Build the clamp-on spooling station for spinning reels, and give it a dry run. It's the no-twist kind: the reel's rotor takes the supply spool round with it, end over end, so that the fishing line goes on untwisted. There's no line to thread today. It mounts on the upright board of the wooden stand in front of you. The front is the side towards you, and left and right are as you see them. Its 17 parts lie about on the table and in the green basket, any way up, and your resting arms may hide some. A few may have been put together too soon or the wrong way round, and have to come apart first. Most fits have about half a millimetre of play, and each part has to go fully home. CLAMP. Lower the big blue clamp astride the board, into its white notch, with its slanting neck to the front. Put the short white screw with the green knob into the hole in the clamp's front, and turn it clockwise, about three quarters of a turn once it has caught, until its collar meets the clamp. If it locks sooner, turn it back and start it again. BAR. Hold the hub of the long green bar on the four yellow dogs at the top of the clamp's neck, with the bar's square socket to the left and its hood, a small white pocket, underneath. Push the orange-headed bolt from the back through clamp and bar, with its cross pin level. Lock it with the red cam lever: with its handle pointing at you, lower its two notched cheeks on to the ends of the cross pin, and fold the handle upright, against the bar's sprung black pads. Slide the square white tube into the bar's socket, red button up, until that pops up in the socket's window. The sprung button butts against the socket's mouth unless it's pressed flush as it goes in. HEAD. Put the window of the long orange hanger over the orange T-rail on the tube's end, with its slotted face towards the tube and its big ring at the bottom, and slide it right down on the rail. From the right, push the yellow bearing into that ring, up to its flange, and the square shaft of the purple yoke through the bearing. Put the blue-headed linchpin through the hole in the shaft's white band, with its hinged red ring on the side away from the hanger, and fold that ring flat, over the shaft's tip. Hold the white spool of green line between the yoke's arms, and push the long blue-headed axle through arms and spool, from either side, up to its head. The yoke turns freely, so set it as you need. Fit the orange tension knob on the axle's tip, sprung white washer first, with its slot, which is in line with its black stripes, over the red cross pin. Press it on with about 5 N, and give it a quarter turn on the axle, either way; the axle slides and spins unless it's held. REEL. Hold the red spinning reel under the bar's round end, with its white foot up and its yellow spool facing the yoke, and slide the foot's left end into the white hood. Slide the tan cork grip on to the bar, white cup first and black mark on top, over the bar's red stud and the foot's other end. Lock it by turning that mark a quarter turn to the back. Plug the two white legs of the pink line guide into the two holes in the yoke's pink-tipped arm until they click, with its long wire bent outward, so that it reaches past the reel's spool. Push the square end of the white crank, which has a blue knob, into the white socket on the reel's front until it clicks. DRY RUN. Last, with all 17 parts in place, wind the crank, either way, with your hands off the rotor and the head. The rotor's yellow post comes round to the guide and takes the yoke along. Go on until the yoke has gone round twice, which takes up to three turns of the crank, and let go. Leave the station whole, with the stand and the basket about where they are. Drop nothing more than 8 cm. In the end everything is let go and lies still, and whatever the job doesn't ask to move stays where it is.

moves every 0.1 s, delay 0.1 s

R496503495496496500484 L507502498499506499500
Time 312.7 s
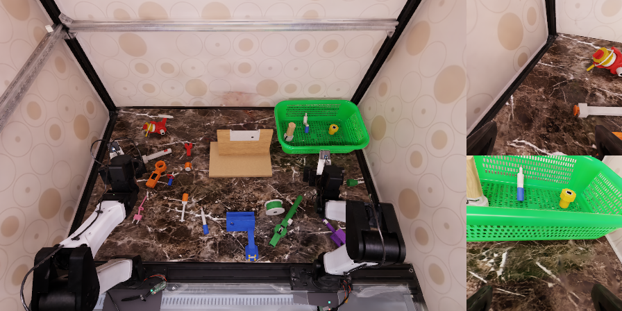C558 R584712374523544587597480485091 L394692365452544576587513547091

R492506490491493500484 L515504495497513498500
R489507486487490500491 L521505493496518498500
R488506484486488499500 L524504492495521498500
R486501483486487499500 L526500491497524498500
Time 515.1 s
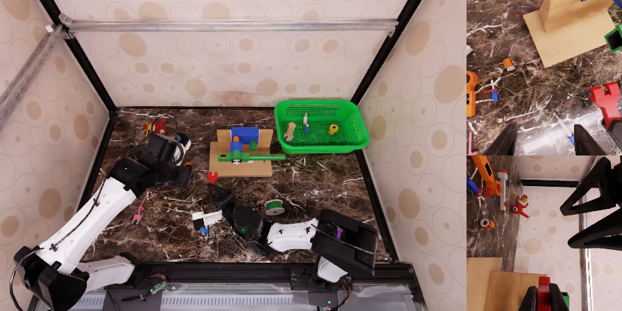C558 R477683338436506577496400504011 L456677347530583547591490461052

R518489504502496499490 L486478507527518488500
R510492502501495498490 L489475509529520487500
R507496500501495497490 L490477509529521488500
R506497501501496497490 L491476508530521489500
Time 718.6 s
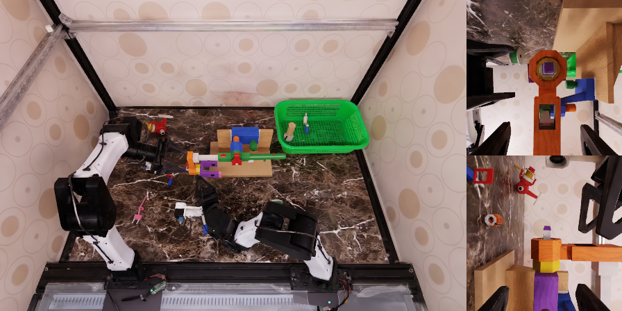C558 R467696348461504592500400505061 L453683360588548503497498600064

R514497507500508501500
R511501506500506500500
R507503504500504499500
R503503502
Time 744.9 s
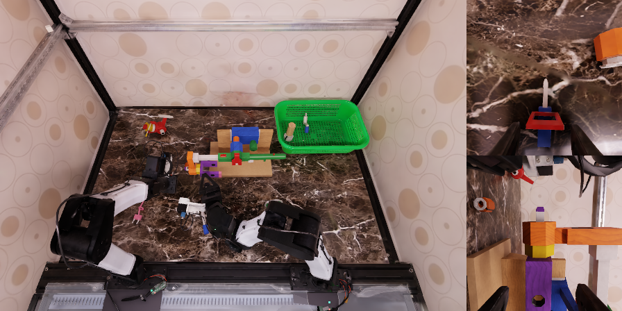C558 R472695350469503595501400504061 L431727362506587549599499490046

hold
hold
L499500499500501500460
L500500499500501500460
L500500499500501500476
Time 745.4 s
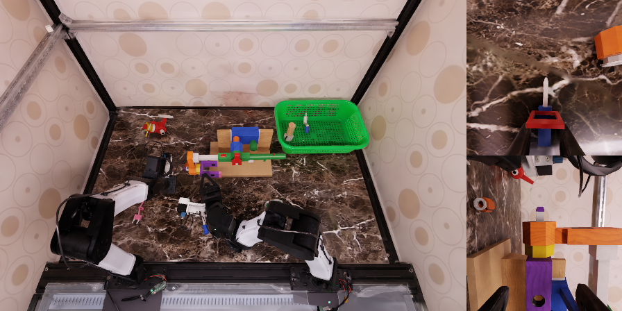C558 R472695350469503595501400504061 L431727362506587549599499490018

L501499500500501500491
L501499500500501500491
L501499500500501500491
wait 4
L500499500500500500537
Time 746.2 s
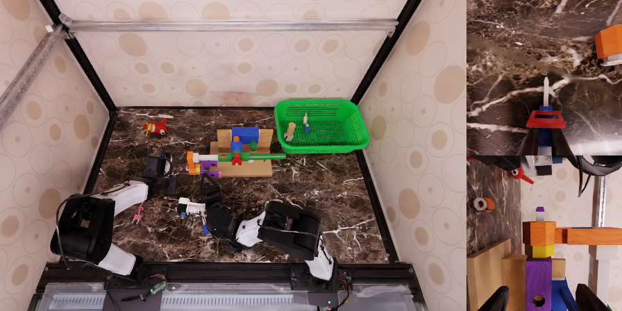C558 R472695350469503595501400504061 L431727362506587549599499489011

L500500500500500500537
L500499500500500500526
hold
hold
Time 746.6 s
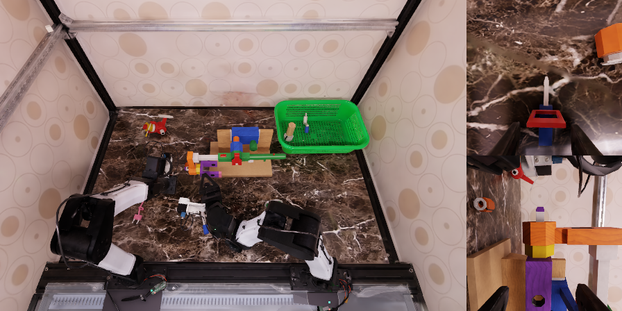C558 R472695350469503595501400504061 L431727361506587548599499489046

hold
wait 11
L499490490498500500500
L498481479496499501500
L498470479499499500500
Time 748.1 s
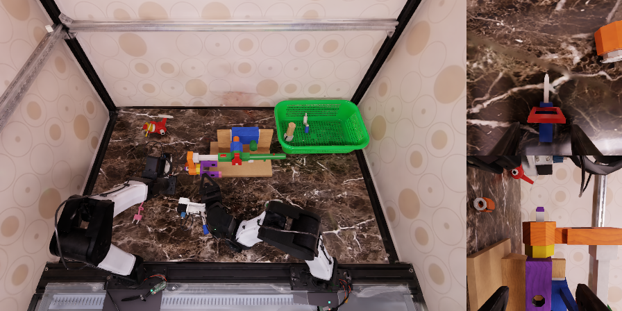C558 R472695350469503595501400504061 L431724360506588548599499489046

L497467484501499500500
L498482489
L498495493
L499503496497499501500
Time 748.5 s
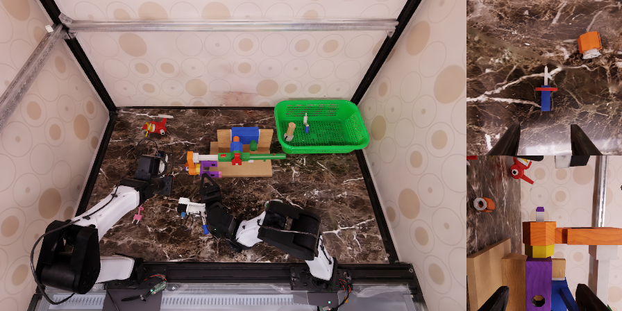C558 R472695350469503595501400504061 L430715356507586551599499489046

L499503498
L500502500
hold
hold
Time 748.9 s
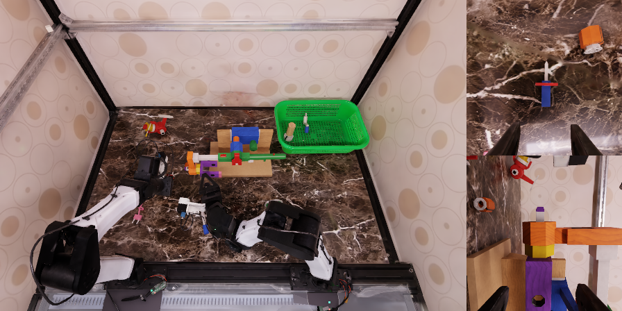C558 R472695350469503595501400504061 L430716355506587549599499489046

hold
L499502501
L499502500
hold
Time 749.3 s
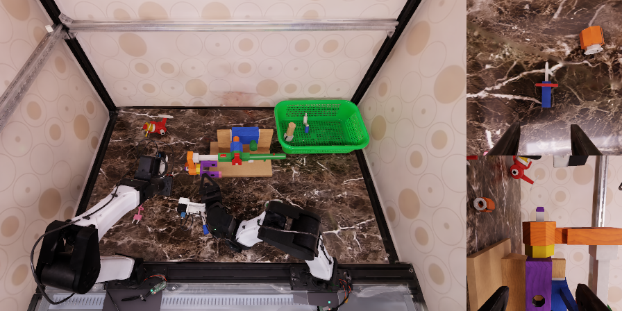C558 R472695350469503595501400504061 L430716356506587549599500489046

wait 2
L502507508501500499500
L503512514503500498500
L503511515504500498500
L503510513504500497500
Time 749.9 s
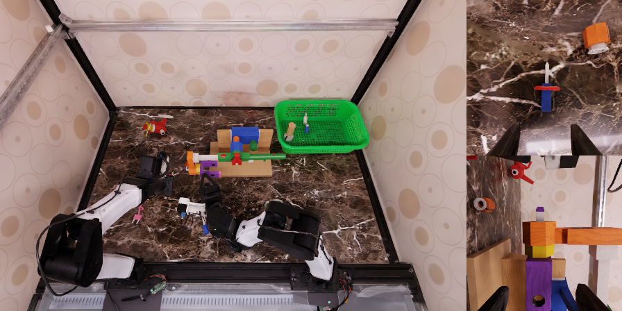C558 R472695350469503595501400504061 L431719357505587548599500490046

L503511509502500497500
L502515505
L500513501
L500510501
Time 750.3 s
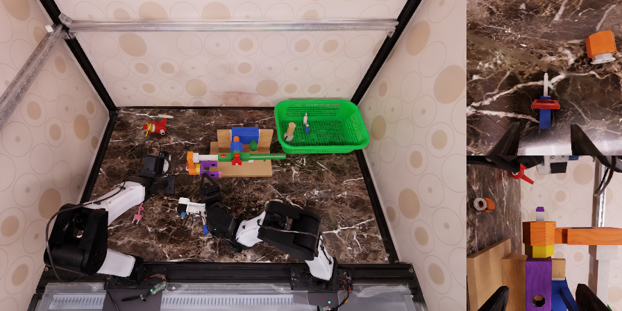C558 R472695350469503595501400504061 L431722360506587550599499490046

L499510500500500499500
L499513499
L498513497498500499500
L499511499
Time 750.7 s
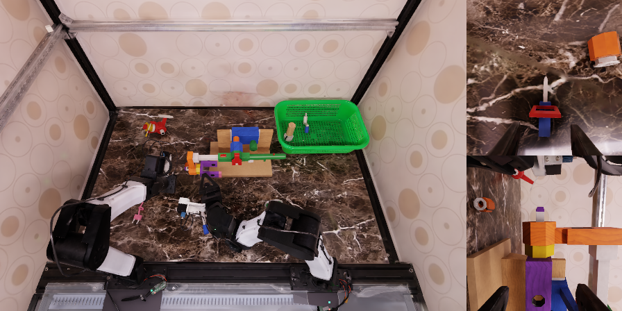C558 R472695350469503595501400504061 L431724361506587550599499490046

L500510501499500500500
L501509501
L501505501
L501502501
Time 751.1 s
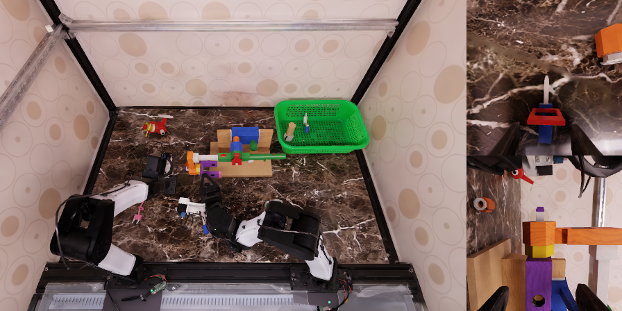C558 R472695350469503595501400504061 L431727361505588548600499490046

hold
hold
hold
hold
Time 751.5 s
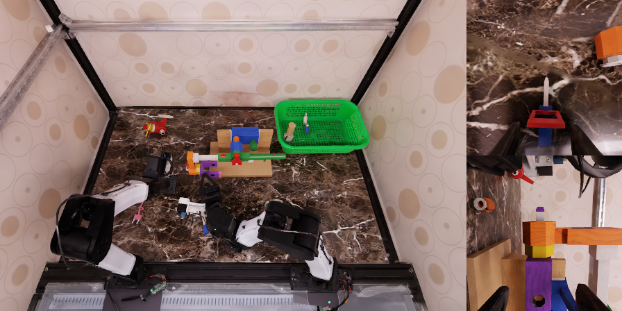C558 R472695350469503595501400504061 L431727362505587549600499490046

L500502499499501499460
L500502498499501499460
L500503497499501500476
L499503497499500500491
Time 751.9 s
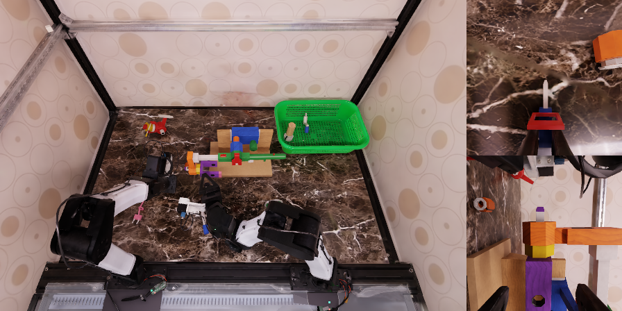C558 R472695350469503595501400504061 L432726362506587549599499490011

L499502497499500500491
L499502497499500500491
L499502497
L499502497
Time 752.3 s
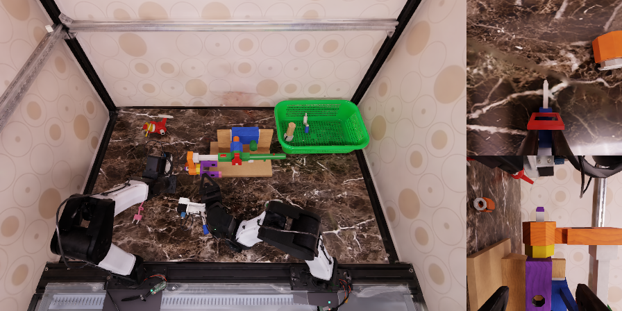C558 R472695350469503595501400504061 L432726362506586550599499490011

L499502497
L499502497
L499502497
L499502497
L499502497
L499502497
L499502497498500501537
L499502497498500501537
L500501498499500500526
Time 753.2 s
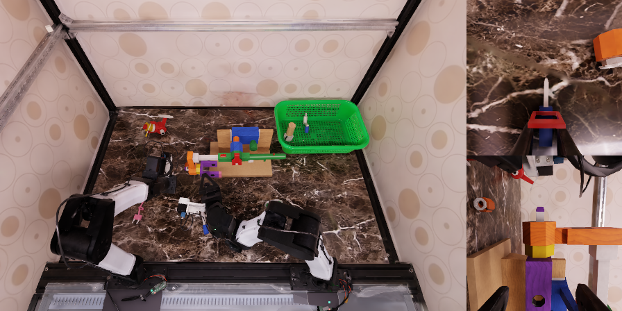C558 R472695350469503595501400504061 L431727362506587549599499490033

L500498503
L500498503
L500498503
L500498503
L500498503
L500498503
L500498503
L500498502
L501498502
L501498502
L501498502
L501498502
L501498502
L501498502
L501498502
L501498502
L501499502
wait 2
L499490490498500501500
L498481479496500502500
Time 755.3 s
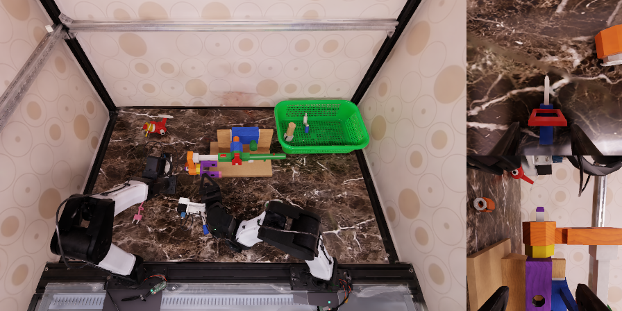C558 R472695350469503595501400504061 L431727361506587548599498490046

L498469479499500501500
L498460484503500500500
L499473490
L499487492
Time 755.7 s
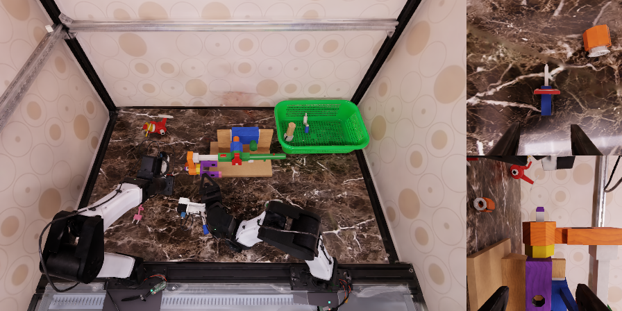C558 R472695350469503595501400504061 L431718357507587549599498490046

L499499493
L499500495
L499499497
L500498498
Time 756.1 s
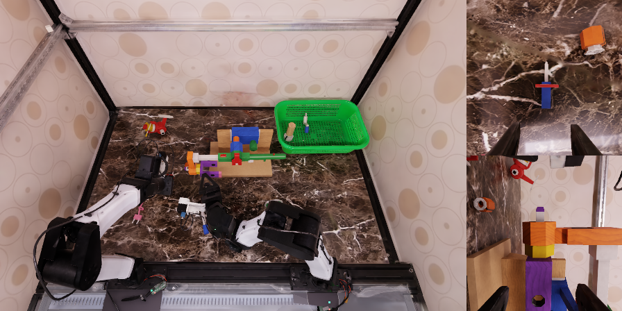C558 R472695350469503595501400504061 L431717356506587548599498490046

L500498499
L500497499
L499497500
L499498500
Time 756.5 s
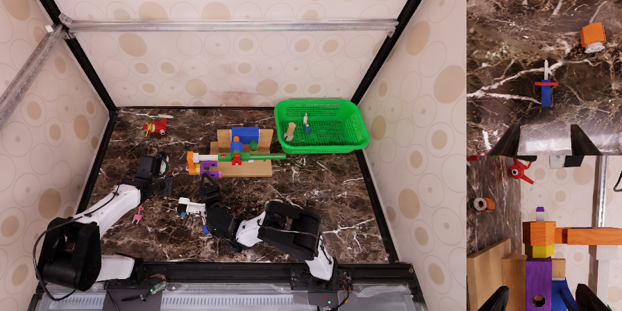C558 R472695350469503595501400504061 L431717356506587548599499490046

hold
hold
hold
L501507507502499499500
L503513514504498498500
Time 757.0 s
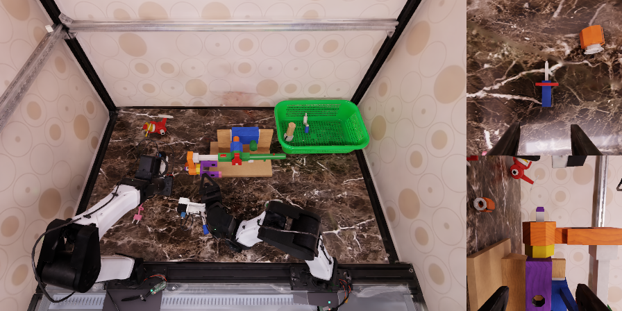C558 R472695350469503595501400504061 L431716356506587549599499490046

L502514514504498499500
L502521509501499499500
L501521505500499500500
L501522503499500500500
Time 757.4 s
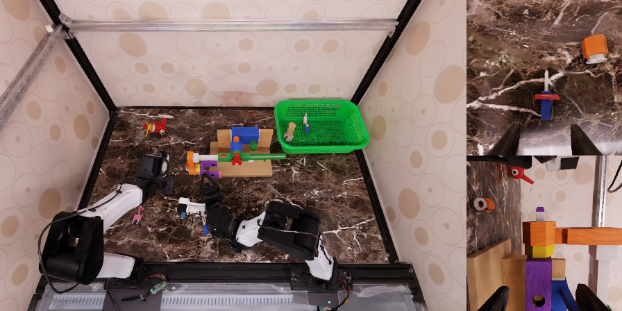C558 R472695350469503595501400504061 L431719359506586551600498491046

L501518501
L501516501
L500515502498500500500
L500517501
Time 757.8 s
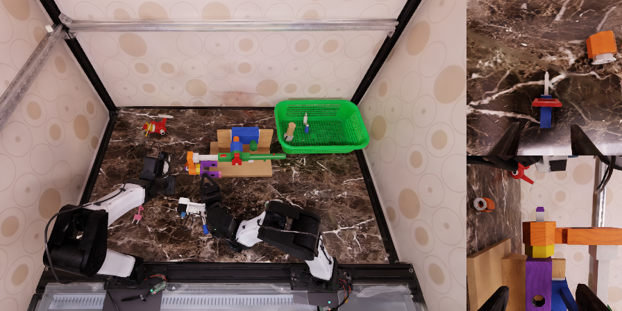C558 R472695350469503595501400504061 L431722360506586551600498491046

L499516500
L500511503
L501509506
L502509507
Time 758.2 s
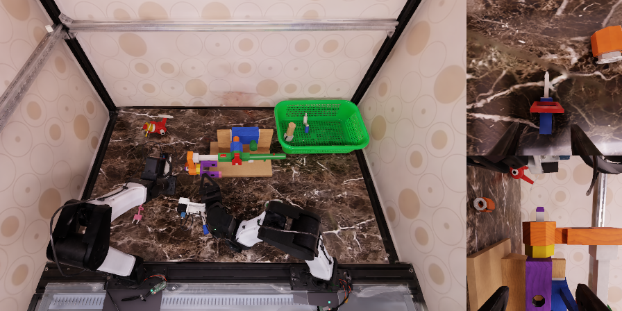C558 R472695350469503595501400504061 L431725360506587550600499491046

L502507506
L502503507
L502501506
L502501506
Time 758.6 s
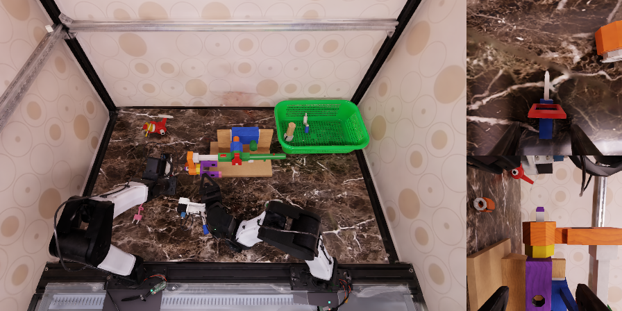C558 R472695350469503595501400504061 L431727361505587549600499491046

L501502505
L501502505
L501502504
L501501503
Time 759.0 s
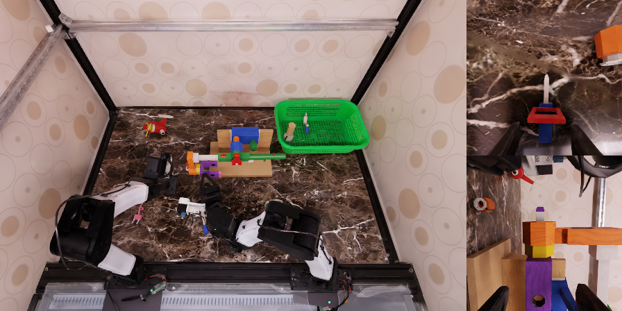C558 R472695350469503595501400504061 L432727361505587549600499491046

hold
hold
hold
hold
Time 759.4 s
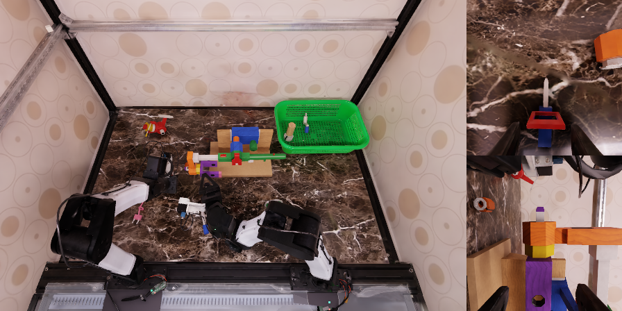C558 R472695350469503595501400504061 L432727362505587550600499491046

L500501499500500500460
L500500499500500500460
L500500499500500500475
L500500499500500500491
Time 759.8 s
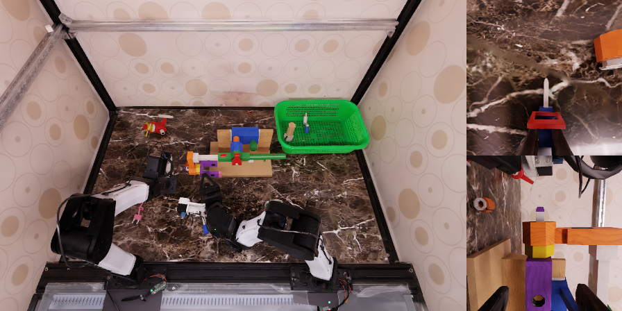C558 R472695350469503595501400504061 L432727362505587550600499491011

L500501499500500500491
L500501499500500500491
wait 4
L500501498
L499501498
L499501498
L500501498
hold
hold
hold
L500500499499500500537
L500500499499500500537
L500500499499500500526
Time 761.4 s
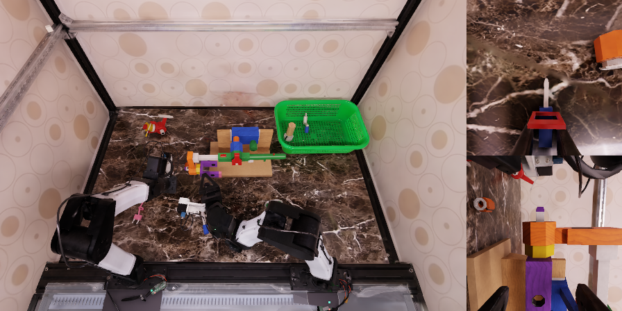C558 R472695350469503595501400504061 L432727362506586550600499491046

hold
hold
hold
hold
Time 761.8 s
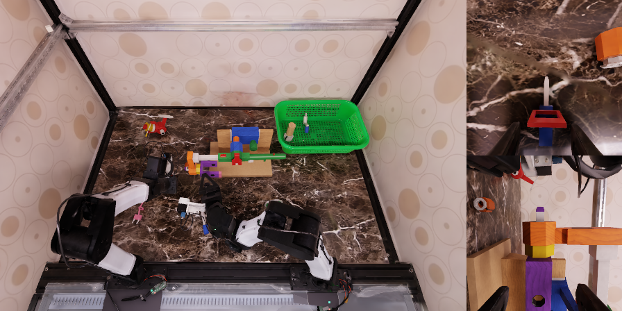C558 R472695350469503595501400504061 L432727362505587549600499491046

hold
L500499502
L500498502
L500498502
L500499502
L500499502
L500498502
L500499502
L500499502
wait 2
L498491489498500501500
L497482477496500502500
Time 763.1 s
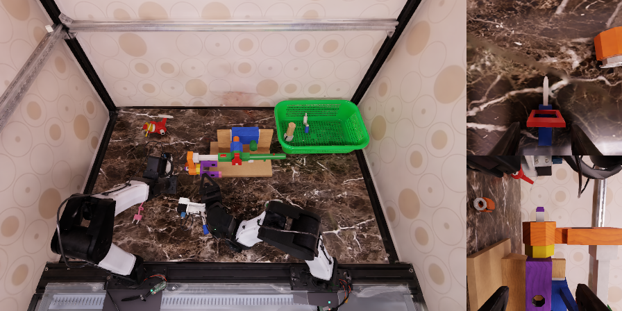C558 R472695350469503595501400504061 L432727362506587549600498491046

L497469478499500501500
L498463483502500501500
L498477488
L499491491
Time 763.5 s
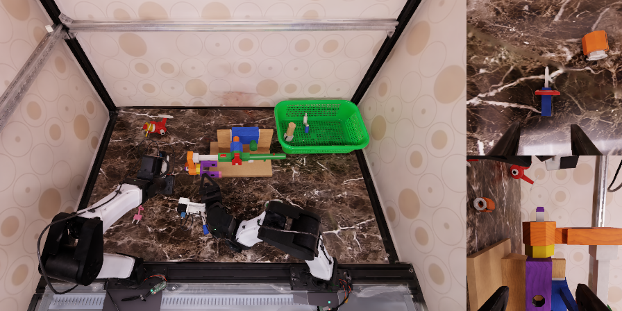C558 R472695350469503595501400504061 L431717358506586551600498491046

L499501492
L500502494
L500501496
L500500498
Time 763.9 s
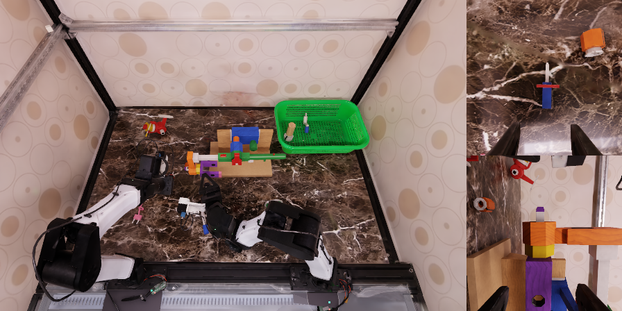C558 R472695350469503595501400504061 L431716356506587549600498491046

hold
hold
hold
hold
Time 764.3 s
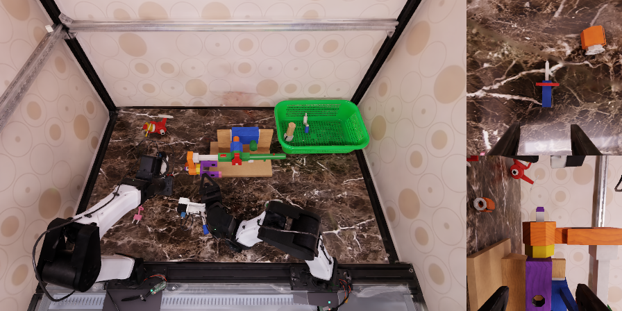C558 R472695350469503595501400504061 L431717356505587549600499491046

L502504508503499499500
L504509515505499498500
L504510515504499498500
L503518512
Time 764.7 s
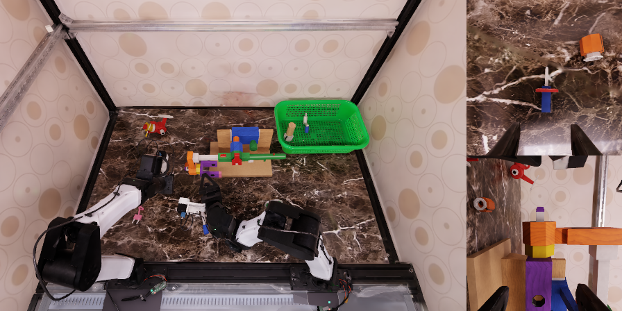C558 R472695350469503595501400504061 L431716358505586552600499492046

L502520508
L501521506499500500500
L501520504
L500517503498501500500
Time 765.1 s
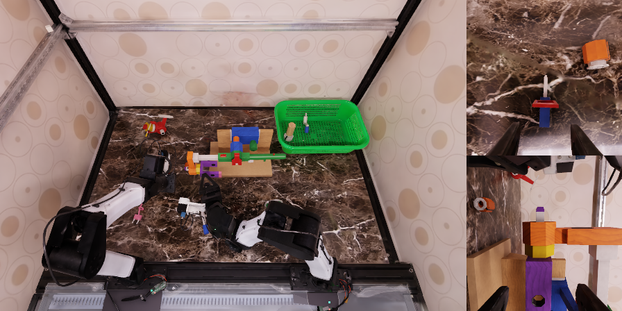C558 R472695350469503595501400504061 L432720361505585552600498492046

L499516502
L499515501
L500515501498501500500
L501517501
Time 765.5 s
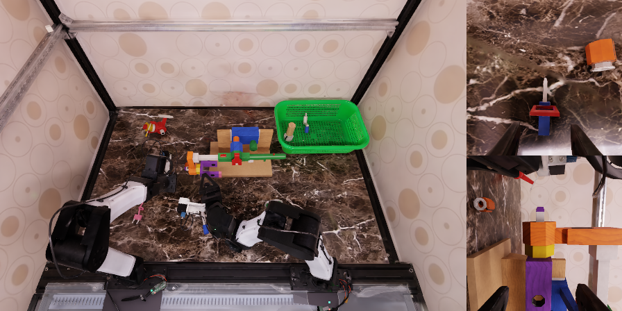C558 R472695350469503595501400504061 L432723362505586552600498492046

L501516500497501500500
L500513500
L500509500
L500507501
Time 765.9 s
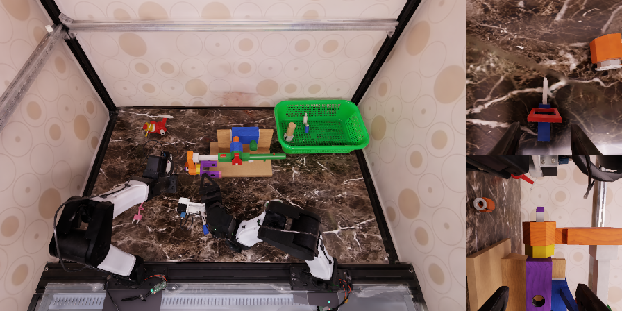C558 R472695350469503595501400504061 L432725362505586550600499492046

L501507501
L501507500
L501506500
L500503500
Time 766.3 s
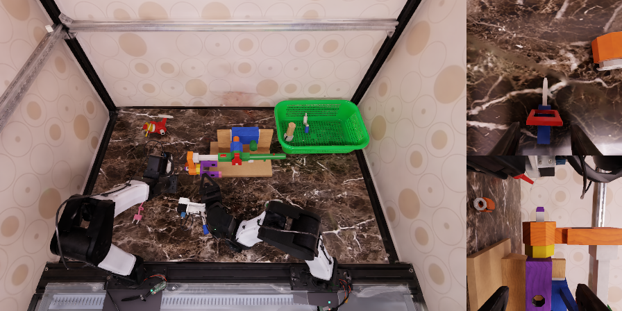C558 R472695350469503595501400504061 L432726362505587550600499492046

L500502500
L499502499
L499502498
L499502498
